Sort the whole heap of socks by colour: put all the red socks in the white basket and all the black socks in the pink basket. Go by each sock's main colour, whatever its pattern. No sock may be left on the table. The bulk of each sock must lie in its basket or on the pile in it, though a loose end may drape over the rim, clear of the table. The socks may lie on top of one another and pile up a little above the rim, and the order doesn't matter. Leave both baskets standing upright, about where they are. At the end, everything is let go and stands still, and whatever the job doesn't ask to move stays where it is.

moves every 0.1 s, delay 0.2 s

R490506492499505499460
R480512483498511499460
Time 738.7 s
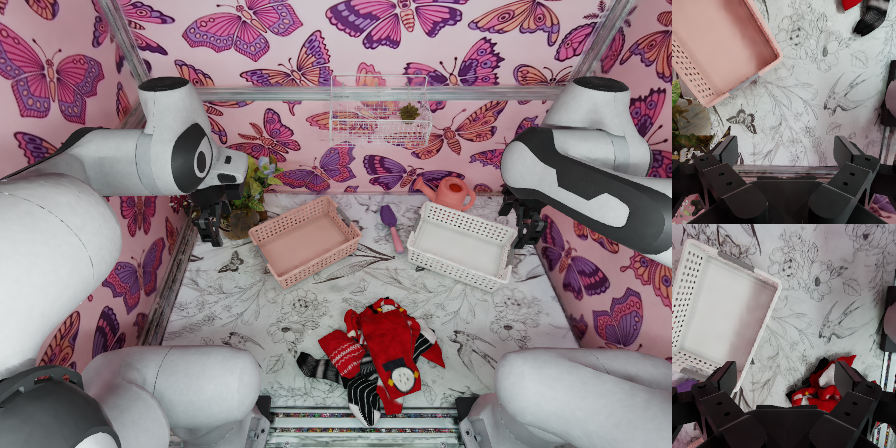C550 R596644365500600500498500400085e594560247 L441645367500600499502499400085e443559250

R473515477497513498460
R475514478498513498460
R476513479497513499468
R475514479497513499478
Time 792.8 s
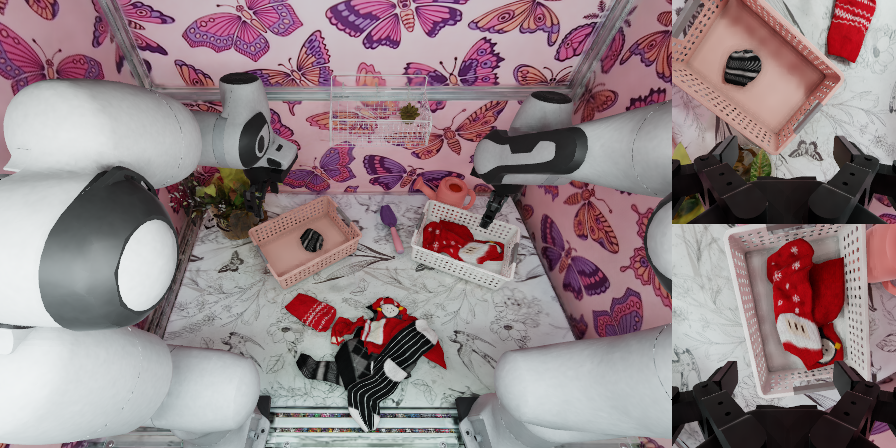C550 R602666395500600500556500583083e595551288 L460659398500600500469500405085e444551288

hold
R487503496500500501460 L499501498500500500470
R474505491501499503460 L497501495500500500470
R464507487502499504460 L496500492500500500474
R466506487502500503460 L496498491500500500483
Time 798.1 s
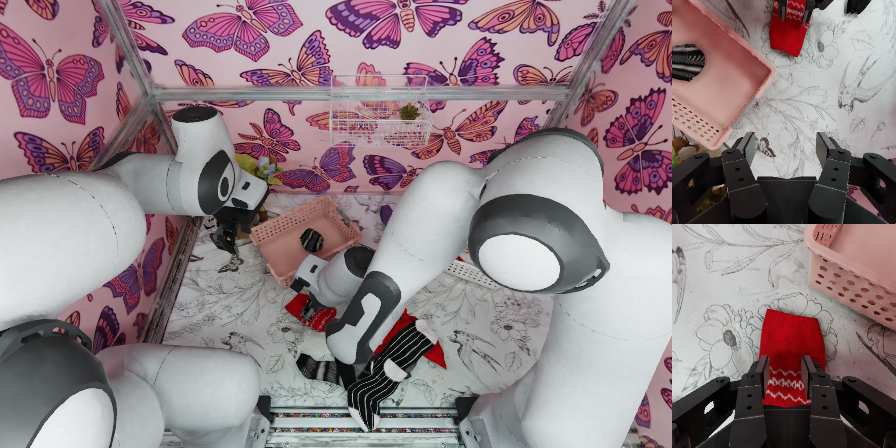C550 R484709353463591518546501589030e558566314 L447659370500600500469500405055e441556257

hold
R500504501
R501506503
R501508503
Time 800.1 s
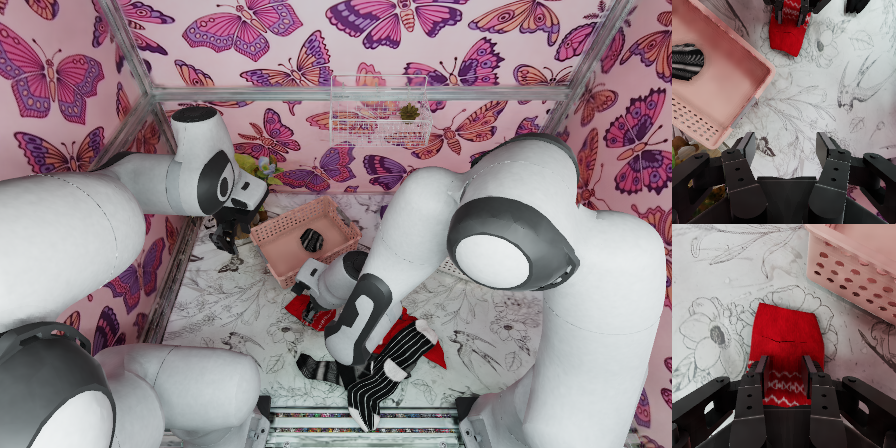C550 R485714355464592519545499589028e554570316 L447659370500600500469500405055e441556257

R502503500500500500484
R502502500500500500493
R502502500500500500494
R502501500500500500494
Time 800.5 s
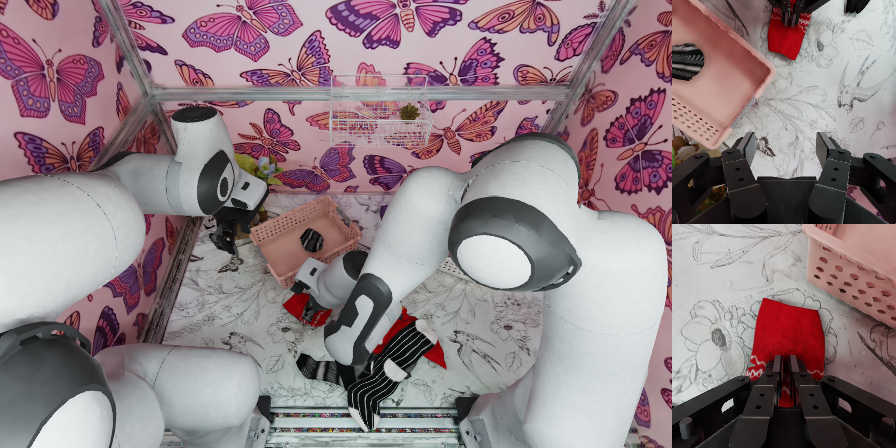C550 R484714355464591519545499589006e555570316 L447659370500600500469500405055e441556257

R502501500500500500494
R503488500
R503476500
R511460500499500497494
R518456500497500495494
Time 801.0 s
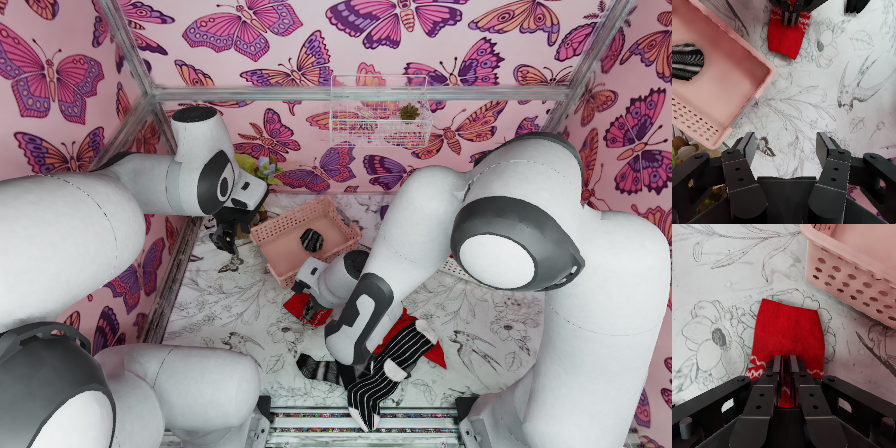C550 R485711355464591519545499589006e557568314 L447659370500600500469500405055e441556257

R528459502497500494494
R534464505497500495494
R539471504497500495494
R539472502497499495494
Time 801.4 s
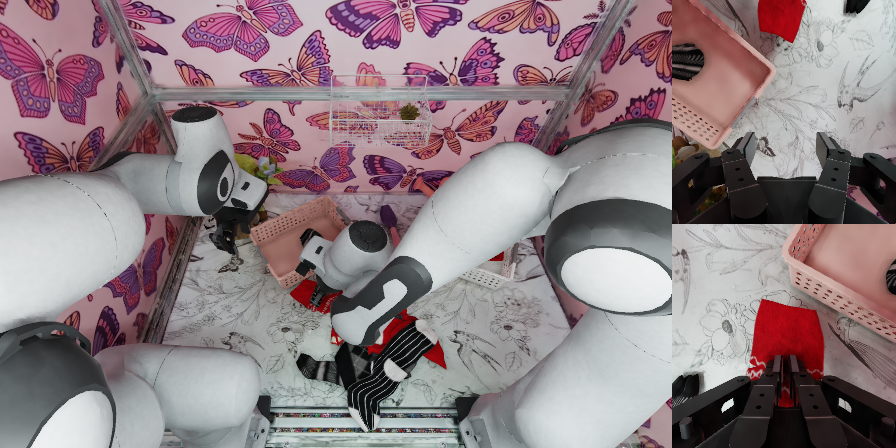C550 R493694356470594516546499589006e572557302 L447659370500600500469500405055e441556257

R539472502497500494494
R541473504497500494494
R542473506497500494494
R542474505497500494494
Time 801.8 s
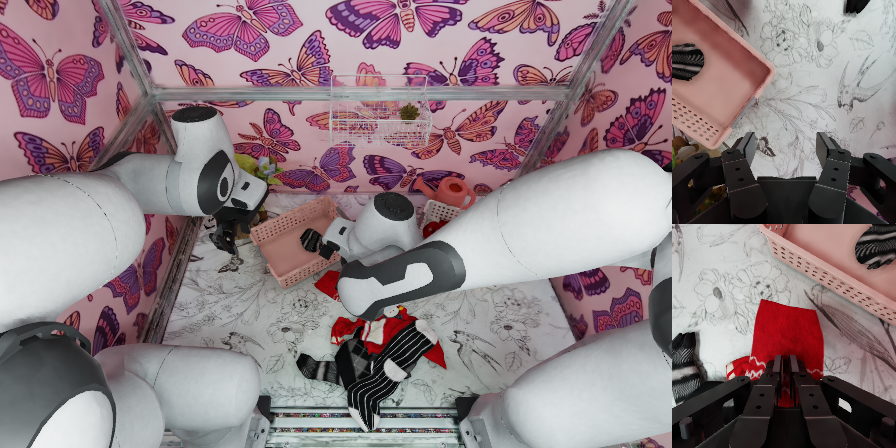C550 R509683357477597512545500589006e584552285 L447659370500600500469500405055e441556257

R541474504498500494494
R542473504498500494494e513506463
R542473504497500494494
R542473505497500494494
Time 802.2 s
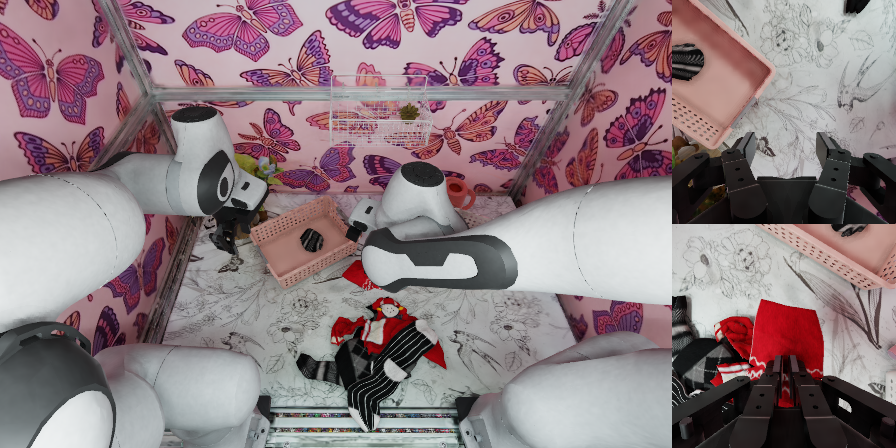C550 R526672359485599508545500589006e592552269 L447659370500600500469500405055e441556257

R541473506497500494494
R541473506497500494494
R542473505497500494494
R541473505498500494494
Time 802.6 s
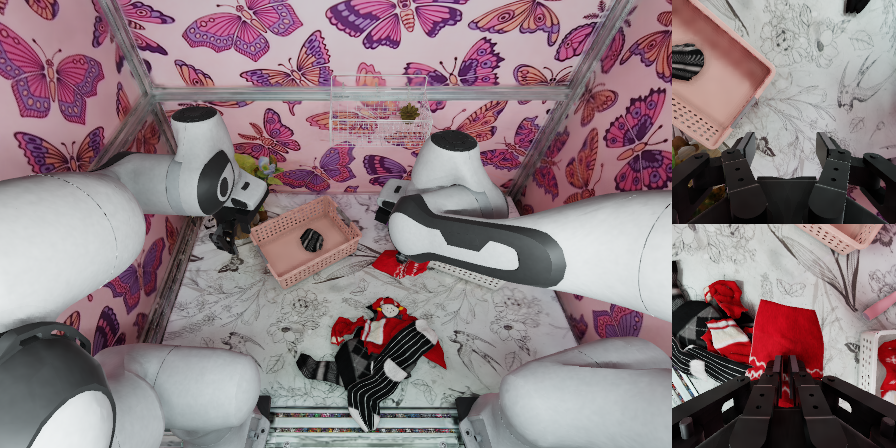C550 R543661360493600503545501589006e595555258 L447659370500600500469500405055e441556257

R525484503499500496494
R508495501
R499503500
R500502501
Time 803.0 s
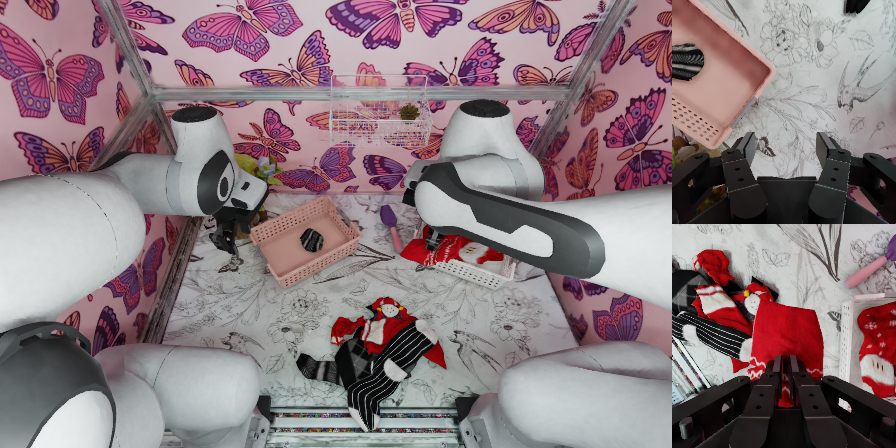C550 R556652362499600500545500589006e596557252 L447659370500600500469500405055e441556257

hold
hold
hold
R508504507 L511504492501497500525
R516509512 L521508483501494499525
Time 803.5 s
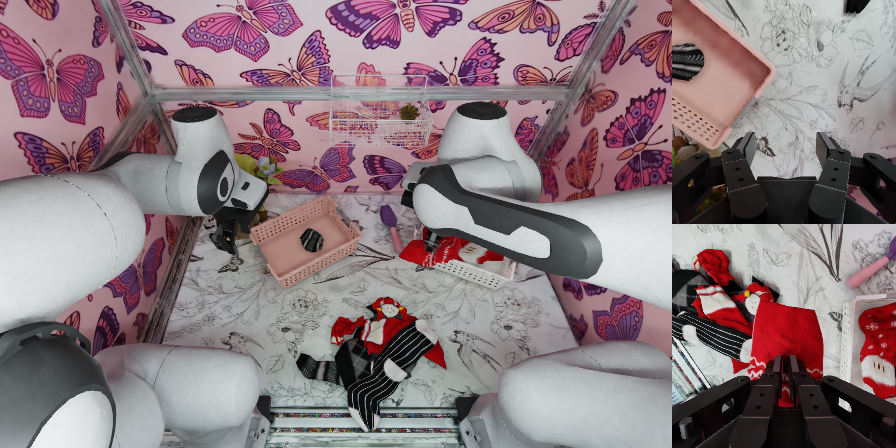C550 R556652361499600500545500589006e595557253 L447659370500600500469500405055e441557256

R521512516 L529510476502493499522
R520512516 L526510478503492500513
R518510516 L526510479503492500500
R519510516 L527510479502492499500
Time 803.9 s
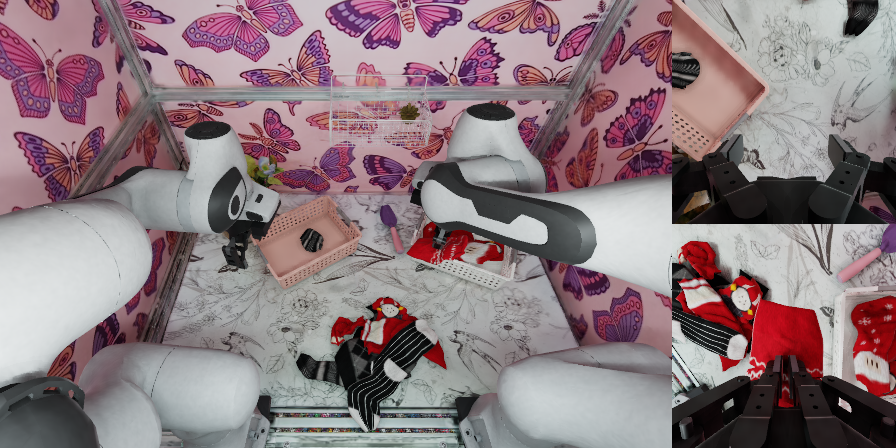C550 R562656366500600500546500589006e595556257 L455662362500600501478501402078e441559249

R520511516 L527510479502492499500
R519510515 L526509479502492500500
R519511515 L527510478502492500500
R519510516 L527510478502492499500
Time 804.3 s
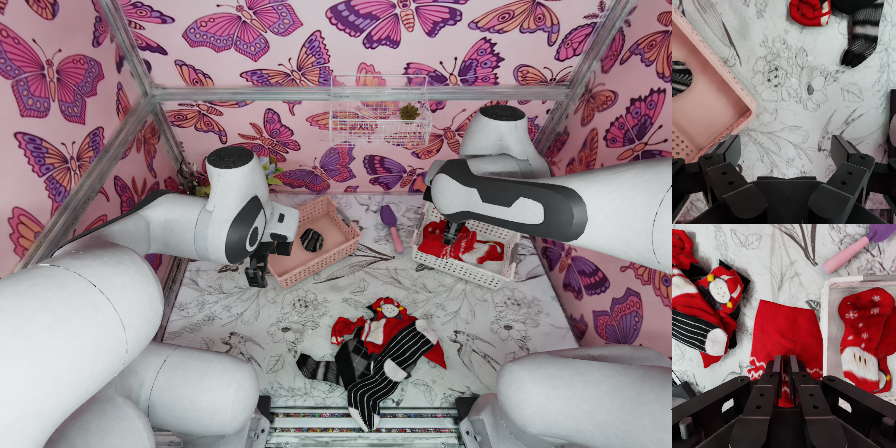C550 R570660372500600500546500589006e594554263 L466666353500600504490504401080e439564240

R520511517 L527510479501492500500
R519510516 L527510478499493502500
R519510516 L527509478499493503500
R519510516 L527509478499492502500
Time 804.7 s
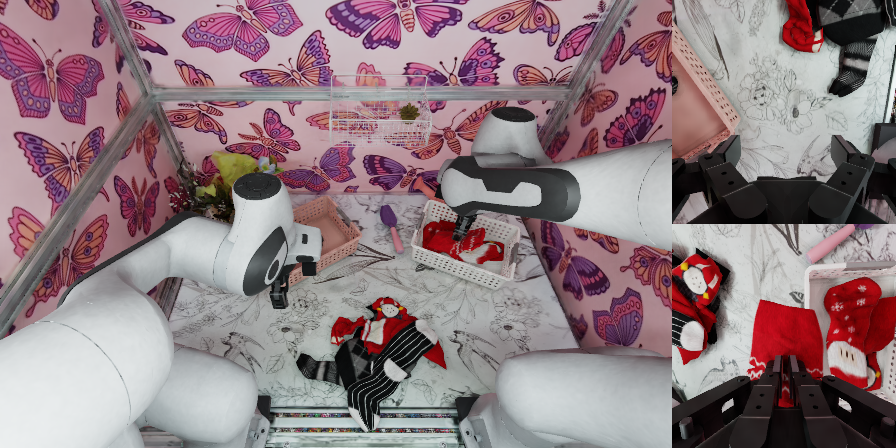C550 R578665379500600500546500589006e593552271 L476670344499600505502505400080e435569234

R520511516 L527510478500492502500
R519511516 L527511478501492502500
R519511516 L528510479502492502500
R519510516 L528509479503493501500e502502497
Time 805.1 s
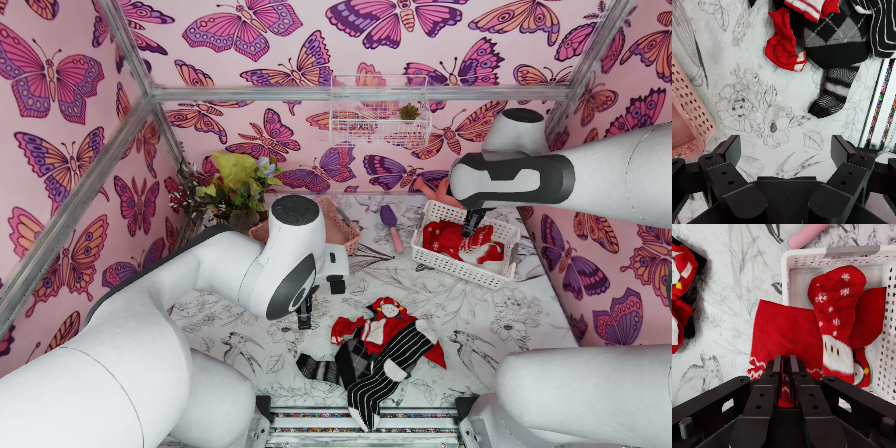C550 R587669385500600500546500589006e593551280 L487674334495600504513505401080e433569234

R520511515 L528510478503493500500e501503496
R519510515 L527511478504492499500
R519511516 L527510478505492497500
R519511516 L528510478505492496500
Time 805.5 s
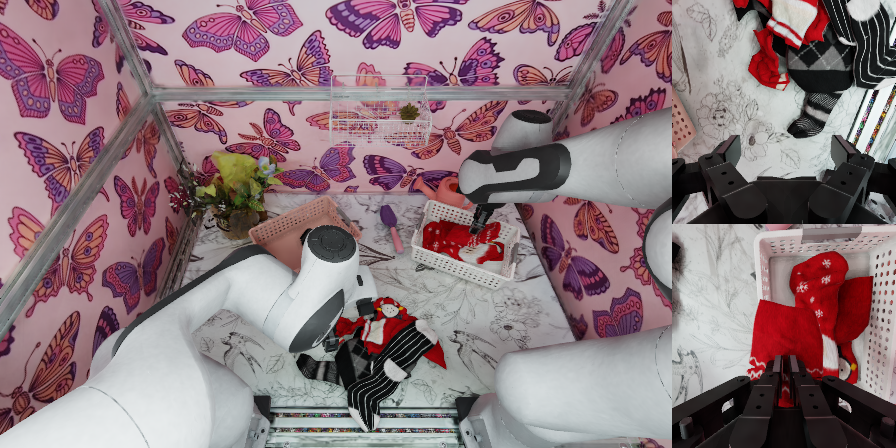C550 R595674391500600500546500589006e594551289 L497678325493599508525510404080e433570233

R519512516 L528511478504492496500
R518513515 L527512477503493497500
R516515514 L528512478502493498500e513498499
R516518513 L527513478502492499500e518499498
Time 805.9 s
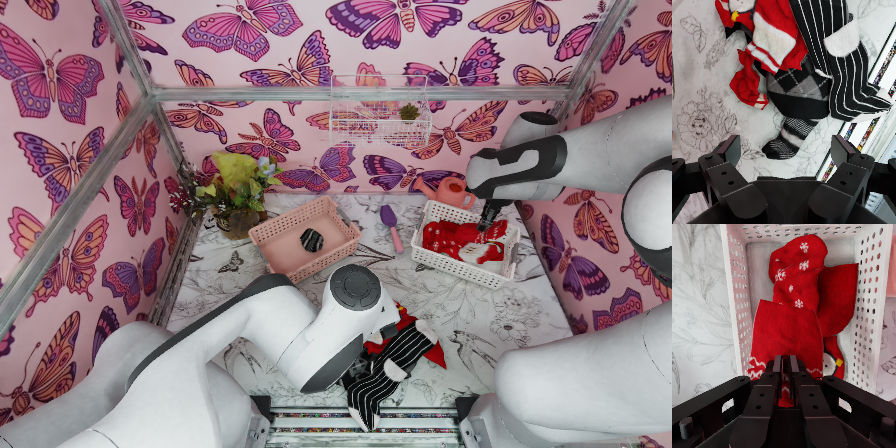C550 R603679397500600500546500589006e596552298 L508682316496599514537514408080e431571233

R513521511 L526515480502492500500
R510522509 L526518481502492500500
R506524506 L524523484501492499500
R505525505 L522526486501492499500
